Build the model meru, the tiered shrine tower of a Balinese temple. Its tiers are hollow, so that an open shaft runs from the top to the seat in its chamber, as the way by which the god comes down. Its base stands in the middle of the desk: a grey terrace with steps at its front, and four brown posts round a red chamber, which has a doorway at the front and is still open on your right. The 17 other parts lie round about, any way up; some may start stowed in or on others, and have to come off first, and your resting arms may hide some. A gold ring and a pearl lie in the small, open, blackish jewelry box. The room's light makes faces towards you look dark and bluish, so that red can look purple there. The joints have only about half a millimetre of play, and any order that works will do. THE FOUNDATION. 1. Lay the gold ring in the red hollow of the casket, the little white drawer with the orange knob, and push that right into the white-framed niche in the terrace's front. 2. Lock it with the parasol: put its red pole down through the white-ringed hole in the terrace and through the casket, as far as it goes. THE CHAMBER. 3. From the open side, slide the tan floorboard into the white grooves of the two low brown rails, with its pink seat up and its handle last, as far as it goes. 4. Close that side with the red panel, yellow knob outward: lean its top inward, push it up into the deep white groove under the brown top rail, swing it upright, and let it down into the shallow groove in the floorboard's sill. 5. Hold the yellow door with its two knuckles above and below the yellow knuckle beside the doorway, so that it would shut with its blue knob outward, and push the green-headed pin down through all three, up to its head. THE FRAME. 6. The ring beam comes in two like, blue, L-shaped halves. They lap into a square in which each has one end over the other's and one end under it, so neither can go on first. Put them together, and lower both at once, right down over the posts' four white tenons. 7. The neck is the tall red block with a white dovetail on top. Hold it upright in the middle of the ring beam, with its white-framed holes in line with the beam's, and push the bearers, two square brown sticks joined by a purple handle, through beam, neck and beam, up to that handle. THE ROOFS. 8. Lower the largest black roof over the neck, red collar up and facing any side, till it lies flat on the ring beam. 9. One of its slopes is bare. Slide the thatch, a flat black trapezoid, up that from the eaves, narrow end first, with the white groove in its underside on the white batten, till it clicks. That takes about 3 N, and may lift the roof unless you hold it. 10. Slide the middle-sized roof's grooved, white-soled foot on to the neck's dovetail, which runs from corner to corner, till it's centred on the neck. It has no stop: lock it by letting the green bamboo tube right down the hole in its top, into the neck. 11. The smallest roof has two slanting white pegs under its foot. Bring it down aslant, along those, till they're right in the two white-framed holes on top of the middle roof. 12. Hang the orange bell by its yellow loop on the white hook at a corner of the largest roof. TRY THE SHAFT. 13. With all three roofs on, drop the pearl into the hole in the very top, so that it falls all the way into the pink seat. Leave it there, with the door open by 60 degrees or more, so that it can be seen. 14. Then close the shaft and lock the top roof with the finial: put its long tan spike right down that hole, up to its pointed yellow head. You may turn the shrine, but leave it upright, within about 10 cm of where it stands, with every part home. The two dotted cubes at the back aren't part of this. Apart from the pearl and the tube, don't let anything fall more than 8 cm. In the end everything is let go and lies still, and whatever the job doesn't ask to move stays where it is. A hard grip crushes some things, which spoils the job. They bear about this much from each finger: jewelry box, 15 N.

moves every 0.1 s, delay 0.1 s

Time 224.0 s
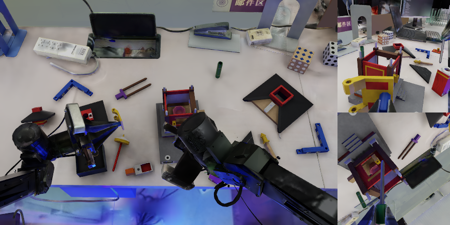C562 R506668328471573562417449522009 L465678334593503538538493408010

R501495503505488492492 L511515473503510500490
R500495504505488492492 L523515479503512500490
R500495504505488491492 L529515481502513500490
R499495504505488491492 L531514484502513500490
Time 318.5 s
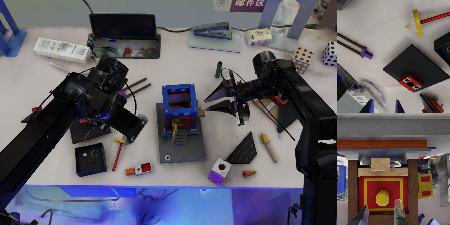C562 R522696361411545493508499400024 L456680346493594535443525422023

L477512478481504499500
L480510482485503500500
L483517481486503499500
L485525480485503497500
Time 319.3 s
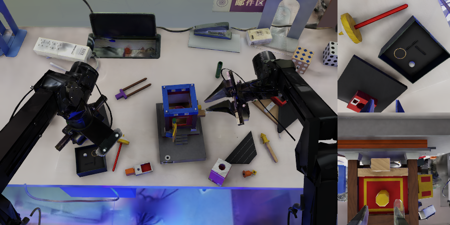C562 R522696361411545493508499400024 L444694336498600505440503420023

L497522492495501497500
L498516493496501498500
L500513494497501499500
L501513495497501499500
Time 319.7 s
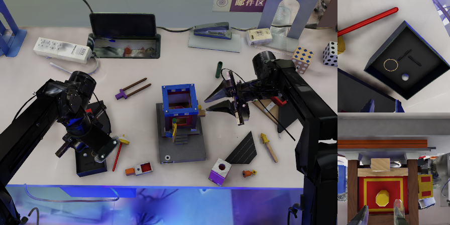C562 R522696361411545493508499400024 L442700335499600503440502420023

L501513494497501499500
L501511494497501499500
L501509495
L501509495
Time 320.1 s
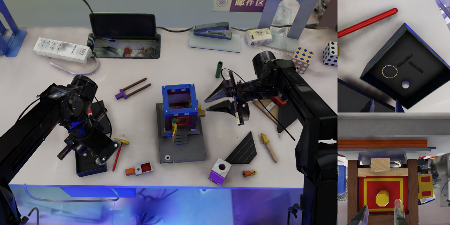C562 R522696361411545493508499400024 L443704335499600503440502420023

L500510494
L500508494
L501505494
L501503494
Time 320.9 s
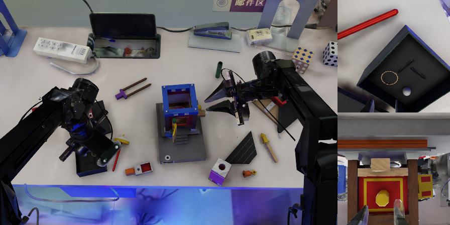C562 R522696361411545493508499400024 L443707335500600502439502420023

L500501496
L500500498
hold
hold
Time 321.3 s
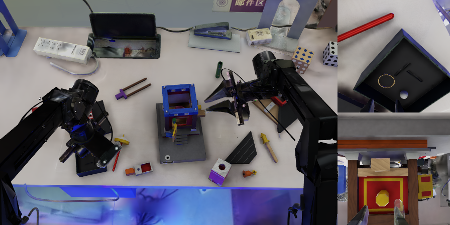C562 R522696361411545493508499400024 L443707334500600501439501421023

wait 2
L500504501
L500507501501500501500
L501509500
L501506501
L499506502
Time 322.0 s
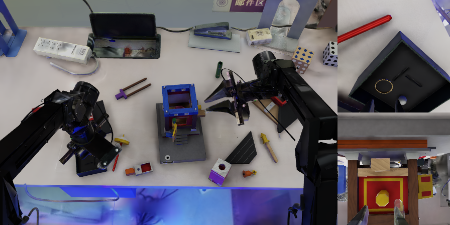C562 R522696361411545493508499400024 L443709333500600500439500421023

L499507502
L499508501
L499505501
L499502501
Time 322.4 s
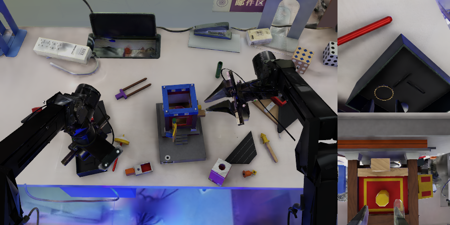C562 R522696361411545493508499400024 L443712333500600500439500421023

hold
hold
hold
hold
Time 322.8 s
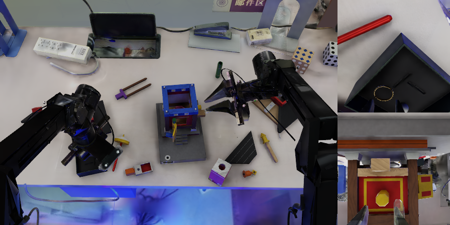C562 R522696361411545493508499400024 L443712333500600501439500421023

hold
hold
L500503500
L500505501
L501506501
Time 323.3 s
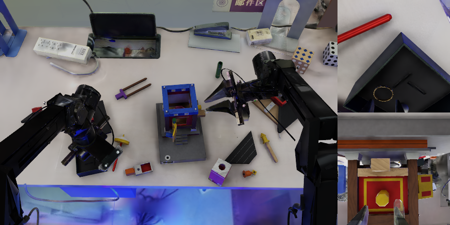C562 R522696361411545493508499400024 L443713333499600501439500421023

L501506501
L500506501
L500506501
L500504501501500500492
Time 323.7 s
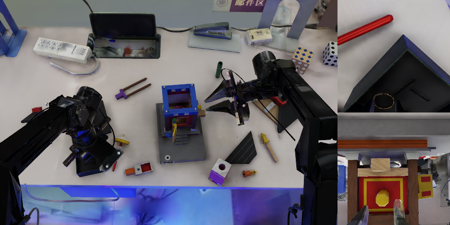C562 R522696361411545493508499400024 L443715334499600501439500421023

L500502501501500500492
L500500501500500500495
hold
hold
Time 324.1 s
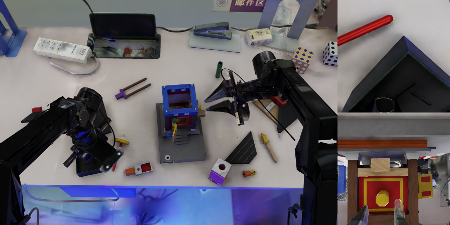C562 R522696361411545493508499400024 L443715334499600501439501421019

hold
L501500500500500500507
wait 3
L500488500
L501476500
L515477497500495500500
L529483493500491500500
L536488492499489499500
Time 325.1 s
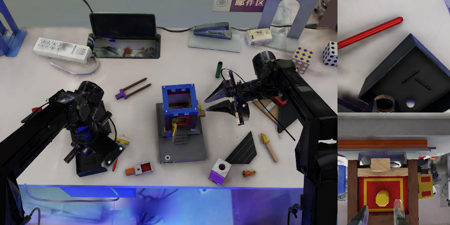C562 R522696361411545493508499400024 L448708334499600502442501418019

L535493492499487499500
L535499490499487499500
L536501488499487499500
L526500492499490499500
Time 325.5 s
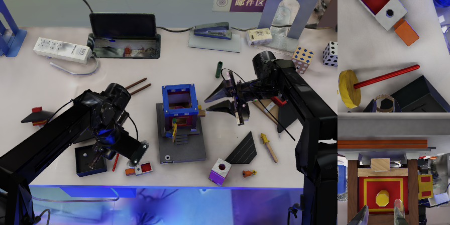C562 R522696361411545493508499400024 L463707330500600502454501411019

L524501491499490499500
L524503489499490499500
L526503488499491499500
L522502492500492499500
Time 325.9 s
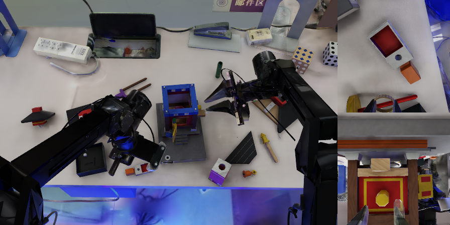C562 R522696361411545493508499400024 L472707326500600501464500407019

L517501495500493499500
L512504496500495499500
L509506497500497499500
L507507497
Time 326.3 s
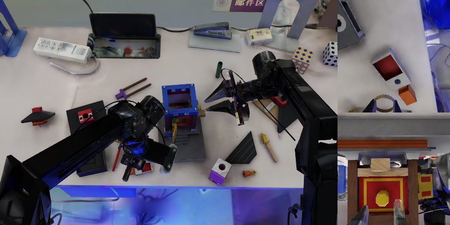C562 R522696361411545493508499400024 L477709325500600501470501405019

L506507497500498499500
L506507497
L506507498500498499500
L506507497
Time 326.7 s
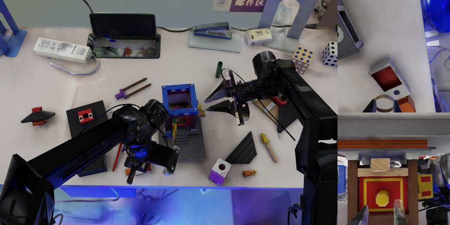C562 R522696361411545493508499400024 L479711324500600501472501404019

L504504498
L503502499
hold
hold
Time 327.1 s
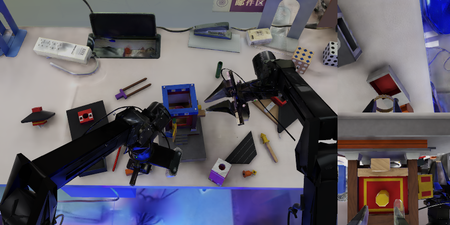C562 R522696361411545493508499400024 L479712323500600501472501404019

hold
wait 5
L500503500
L500505500
L500507500
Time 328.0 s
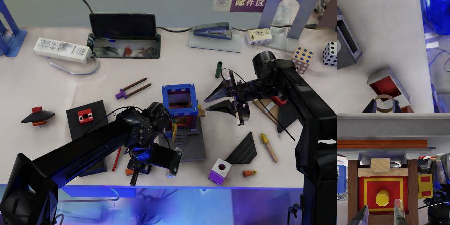C562 R522696361411545493508499400024 L480713323501600501472501404019

L501507500
L501507501
L501507501
L500504500
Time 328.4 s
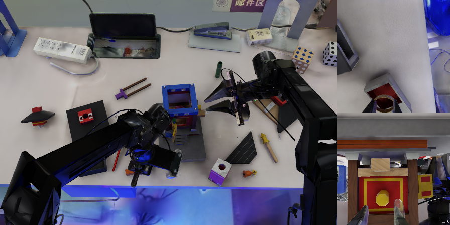C562 R522696361411545493508499400024 L480716323501600501472501404019

hold
hold
hold
L500500501500500500514
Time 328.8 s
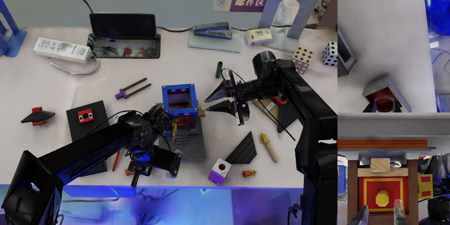C562 R522696361411545493508499400024 L480716323501600501472501404019

L500500500500500500508
L501500500
hold
hold
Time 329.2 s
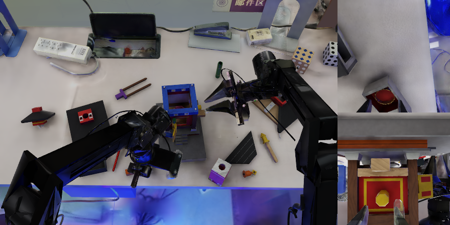C562 R522696361411545493508499400024 L480716323501600501472501404027

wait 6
L499489500
L499478500
L496468499500497498500
L492463499500495496500
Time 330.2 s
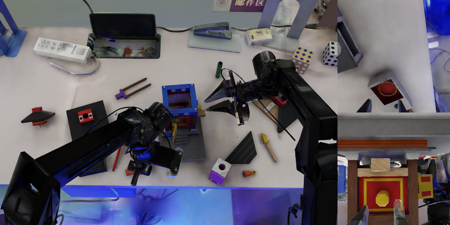C562 R522696361411545493508499400024 L480710324501600501473501404027

L486475499499491492500
L481489499498487490500
L481499498498486488505
L484500498500486486505
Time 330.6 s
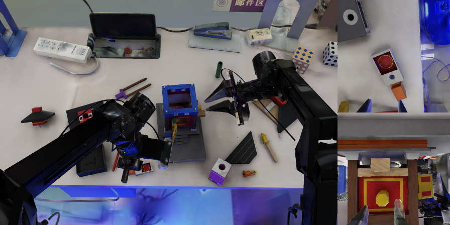C562 R522696361411545493508499400024 L474704323512599500488501401029

L486499499501486485508
L486499499501487485506
L487501498501487485507
L487501497501487484505
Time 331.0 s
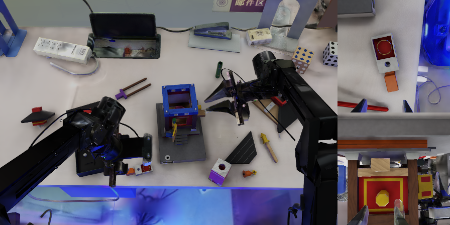C562 R522696361411545493508499400024 L467705321529596503506501400038

L489502496502487484500
L492503497503489486500
L496502499502492490500
L500503502502496493500
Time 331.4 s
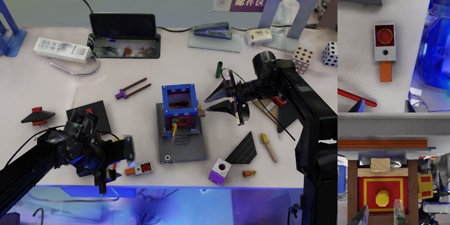C562 R522696361411545493508499400024 L463707319543590510521500402040

L503504502502498495500
L504505501502499497500
L504505501501499497500
L504506501501499497500
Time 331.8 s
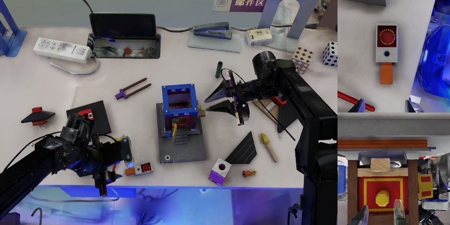C562 R522696361411545493508499400024 L463709319546588512524501403040

L505506501501499497500
L503504501
L502501501
hold
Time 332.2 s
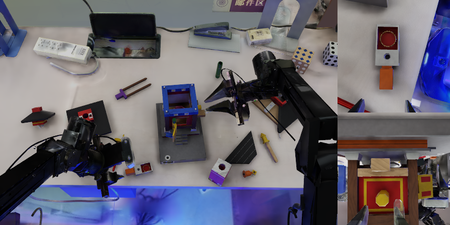C562 R522696361411545493508499400024 L464711319547587513525501403040

hold
hold
hold
hold
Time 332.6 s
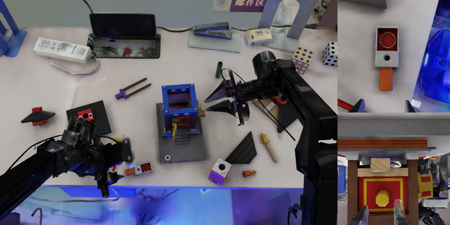C562 R522696361411545493508499400024 L464711319548587513524501403040

hold
L504505501
L507510502
L506510502
L504508503
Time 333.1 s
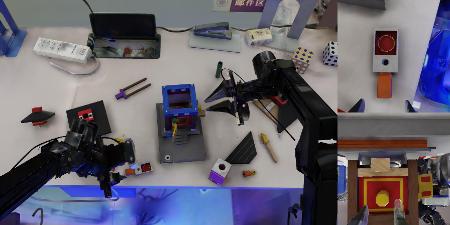C562 R522696361411545493508499400024 L466714319549586512524500403040

L503507503
L503508502
L503507502
L502507502
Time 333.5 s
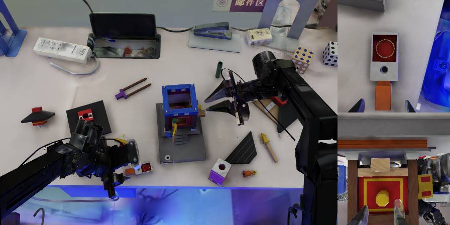C562 R522696361411545493508499400024 L468716320549586512524500403040

L502507503
L500506502
L499503502
L498501502
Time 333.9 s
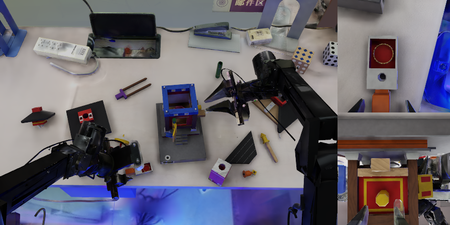C562 R522696361411545493508499400024 L469718320549586512524500403040

L498501502500499502466
L498501502500499502466
L498501502500499502480
L498501501500499501493
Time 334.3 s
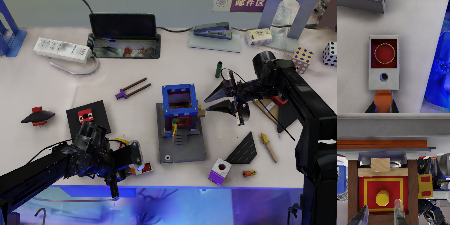C562 R522696361411545493508499400024 L469718320549586513525500403014

L498501500500500501493
L499501500500500501493
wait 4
R506488499503498499500
R512476498506496499500
R508473496512493499500
